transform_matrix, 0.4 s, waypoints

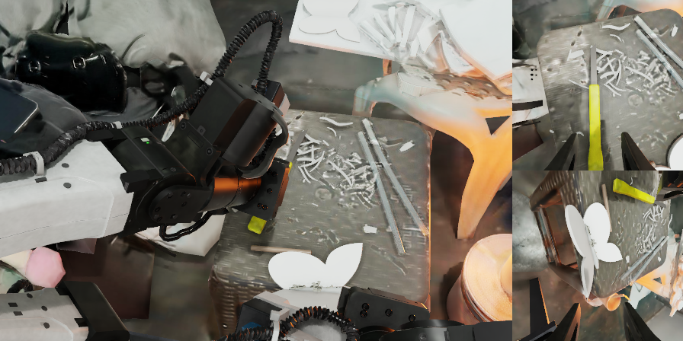R 74 -48 104, 57 16 -80, 82 -14 56, 40. L 243 75 68, 56 -22 -80, -27 -96 7, 40. Camera -59 -22 582, 51 19 -84, 20 -98 -10
right matrix: 0.018 0.820 0.573 0.074 0.977 -0.136 0.165 -0.048 0.213 0.556 -0.803 0.104; gripper: 0.040
left matrix: 0.785 -0.273 0.556 0.243 -0.177 -0.959 -0.221 0.075 0.593 0.075 -0.801 0.068; gripper: 0.040

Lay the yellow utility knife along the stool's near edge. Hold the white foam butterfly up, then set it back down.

right matrix: -0.077 0.735 0.673 0.065 0.997 0.045 0.065 -0.038 0.017 0.676 -0.737 0.073
left matrix: 0.784 -0.271 0.558 0.244 -0.174 -0.960 -0.221 0.075 0.596 0.076 -0.800 0.069
